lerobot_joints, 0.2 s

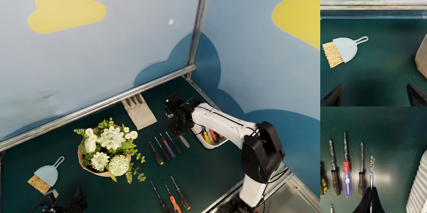R joints 10 111 88 -60 0 8, 390 -240 83, 11 1 -99, 4 -100 -1, 4. L joints 0 88 22 42 3 -1, 381 295 74, 90 -6 -43, -5 -100 3, 92. Camera 155 2 762, 50 -29 -82, -50 -87 1
{"right_j1.pos": 9.7, "right_j2.pos": 111.5, "right_j3.pos": 88.2, "right_j4.pos": -59.7, "right_j5.pos": -0.2, "right_j6.pos": 7.6, "right_grip.pos": 4, "left_j1.pos": -0.3, "left_j2.pos": 88.2, "left_j3.pos": 21.6, "left_j4.pos": 41.5, "left_j5.pos": 3.2, "left_j6.pos": -0.5, "left_grip.pos": 100}

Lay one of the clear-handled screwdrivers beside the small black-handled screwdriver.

{"right_j1.pos": 10.3, "right_j2.pos": 115.9, "right_j3.pos": 82.7, "right_j4.pos": -48.8, "right_j5.pos": 0.7, "right_j6.pos": 10.6, "right_grip.pos": 0, "left_j1.pos": -0.3, "left_j2.pos": 88.2, "left_j3.pos": 21.6, "left_j4.pos": 41.5, "left_j5.pos": 3.2, "left_j6.pos": -0.5, "left_grip.pos": 100}
